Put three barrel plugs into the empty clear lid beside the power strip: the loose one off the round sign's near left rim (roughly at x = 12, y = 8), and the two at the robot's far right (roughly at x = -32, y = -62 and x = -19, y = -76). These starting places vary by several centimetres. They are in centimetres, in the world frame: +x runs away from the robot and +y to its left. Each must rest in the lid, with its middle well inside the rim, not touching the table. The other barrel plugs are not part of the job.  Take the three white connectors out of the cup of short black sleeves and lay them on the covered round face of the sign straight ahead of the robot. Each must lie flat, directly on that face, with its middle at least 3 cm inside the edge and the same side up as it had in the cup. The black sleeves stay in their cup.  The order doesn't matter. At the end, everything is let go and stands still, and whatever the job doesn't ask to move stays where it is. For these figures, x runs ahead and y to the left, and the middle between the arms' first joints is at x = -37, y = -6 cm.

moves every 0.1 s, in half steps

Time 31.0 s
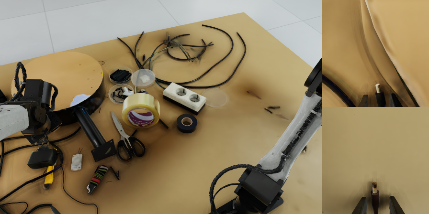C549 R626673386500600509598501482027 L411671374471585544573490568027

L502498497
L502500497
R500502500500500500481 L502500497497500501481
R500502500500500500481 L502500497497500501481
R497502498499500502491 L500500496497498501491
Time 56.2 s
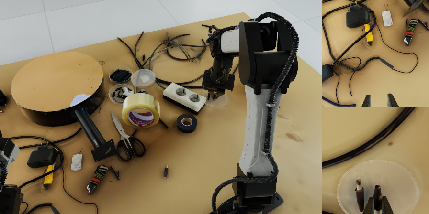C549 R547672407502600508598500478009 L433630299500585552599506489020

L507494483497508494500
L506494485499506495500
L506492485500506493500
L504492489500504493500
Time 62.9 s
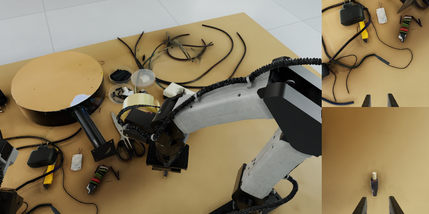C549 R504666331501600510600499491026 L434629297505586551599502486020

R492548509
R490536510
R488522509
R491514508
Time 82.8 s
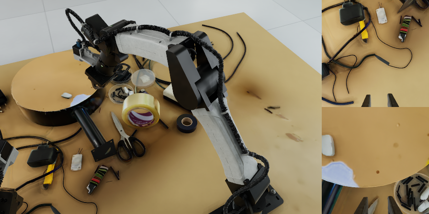C549 R458651397462591519552503585024 L434629297505586551599502486020

R636564581500546488500
R596564562505534491500
R565560547506524494500
R530538531508514498500
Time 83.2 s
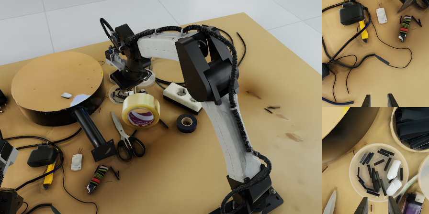C549 R474663404471593522566503575024 L434629297505586551599502486020

R510522522510508499500
R503510515508504498500
R501506510506504497500
R505506507505504496500
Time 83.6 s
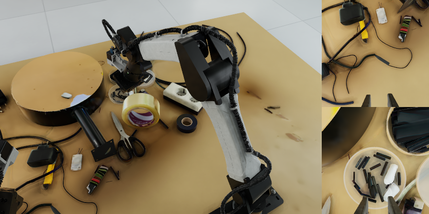C549 R473664406469592525567503574024 L434629297505586551599502486020

R507508504503504495500
R508508502502504492500
R508508502502504492500
R508506502501502494500
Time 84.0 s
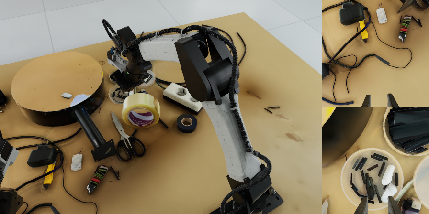C549 R474664407470592527568501573024 L434629297505586551599502486020

R508506502
R505506499
R502506497
R502506497
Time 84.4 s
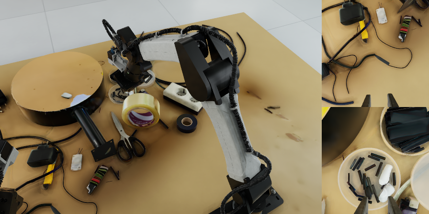C549 R474664407471592527568499573024 L434629297505586551599502486020

R502506497
R502504497
R500506496
R502504497
R502504497
R502504497
R499504497
R499504497
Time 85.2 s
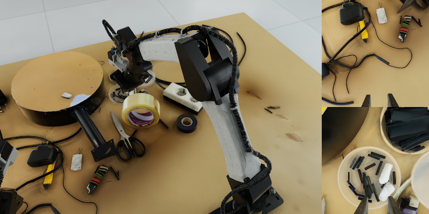C549 R474665407472592527568500573024 L434629297505586551599502486020

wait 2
R502506504
R505508507
R502520513
R499534518
R495546525
R489552531
R485536533
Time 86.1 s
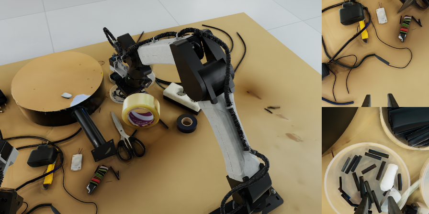C549 R475672407475594524569500573024 L434629297505586551599502486020

R483516534509500505500
R486510529509500505500
R488508525507500504500
R489508524507498504500
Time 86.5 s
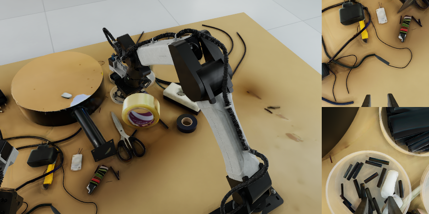C549 R474672408474593525569500573024 L434629297505586551599502486020

R489508524507498504500
R490508522505498503500
R490510522505500503500
R493510519
R500510512
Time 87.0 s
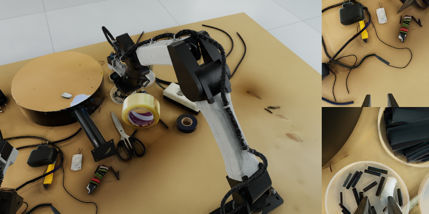C549 R472672410472592527568499573024 L434629297505586551599502486020

R502510504
R504510500
R505508496
R504506493
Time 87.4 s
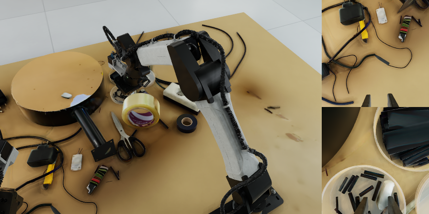C549 R472673411471592528569499573024 L434629297505586551599502486020

R504506493
R502506492
R502506492
R502506492
R504506493
R504506493
R504504493
R504504493
R504504493
R503504495
R503504495
R503504495
R502504497
R502498497500500500500
R499492497
R498480499503500502500
R497468501504500505500
R497468501504500505500
R497468501504500505500
R497468501505500503500
R499468502505500503500
R499468502
R499468502
R496470502504500505500
R494472506506500506500
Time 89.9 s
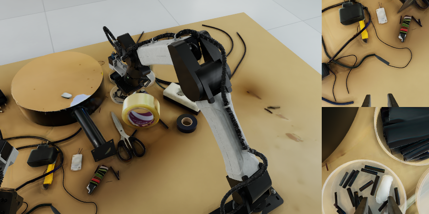C549 R473672410473592527568499573024 L434629297505586551599502486020

R492474509506500506500
R491476511508500507500
R491482511506500506500
R492488509505500503500
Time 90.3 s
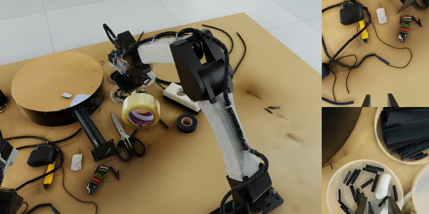C549 R473670410472592528569499573024 L434629297505586551599502486020

R492494509
R492496509
R494496510
R492496509
R493496508
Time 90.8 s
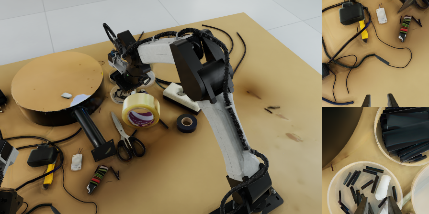C549 R473670411471591528569499573024 L434629297505586551599502486020

R494498506
R497498505
R497498505
R498498503
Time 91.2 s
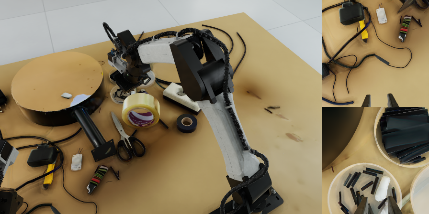C549 R473669411471591529569499573024 L434629297505586551599502486020

hold
hold
R500504500
R500504500
R500504500
